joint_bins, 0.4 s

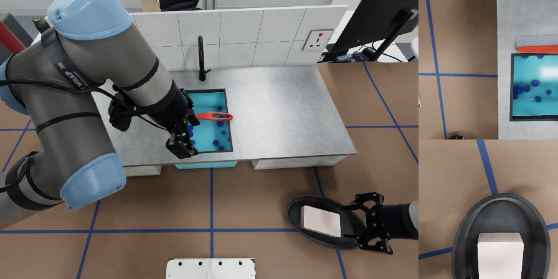R joints 15 -115 119 -31 97 -172, 212 -394 91, 10 32 -94, -96 28 0, 77. L joints -36 -132 -114 -85 -123 196, 385 32 291, -1 -34 -94, 100 -2 0, 80. Camera 154 -2 700, 49 0 -87, -2 -100 -1

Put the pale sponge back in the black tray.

130 121 137 126 130 127 224 128 128 128 128 128 128 234
